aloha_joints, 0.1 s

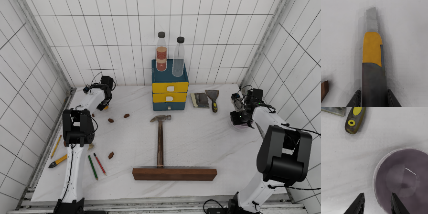R joints -16 101 72 -31 -5 -26, 422 -411 89, 49 -5 -87, 15 -98 14, 36. L joints -4 150 134 -52 -30 -64, 588 339 23, 36 46 -81, 88 -47 12, 31. Camera -93 -14 805, 64 -1 -77, -2 -100 0
[-0.076, 2.624, 2.333, -0.906, -0.520, -1.109, 0.33, -0.282, 1.765, 1.258, -0.545, -0.094, -0.446, 0.38]

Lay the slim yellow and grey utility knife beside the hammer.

[-0.074, 2.562, 2.337, -0.919, -0.513, -1.101, 0.00, -0.282, 1.765, 1.258, -0.545, -0.094, -0.446, 0.39]
